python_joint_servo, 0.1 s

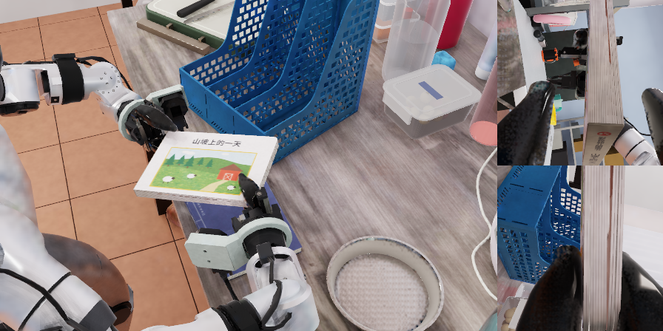R joints -42 -59 29 29 -62 -70 -30, 307 -96 171, 30 95 -10, -14 15 98, 14. L joints -31 37 -22 34 -87 62 -62, 277 58 143, 23 -96 15, -13 13 98, 51. Camera 68 -498 706, 36 59 -72, 86 -52 0
right.servo_j([-0.730, -1.037, 0.510, 0.502, -1.087, -1.230, -0.530])
right.gripper.move(0.014)
left.servo_j([-0.539, 0.651, -0.386, 0.592, -1.514, 1.076, -1.075])
left.gripper.move(0.051)

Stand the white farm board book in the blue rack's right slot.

right.gripper.move(0.000)
left.servo_j([-0.546, 0.611, -0.367, 0.559, -1.554, 1.082, -0.984])
left.gripper.move(0.011)
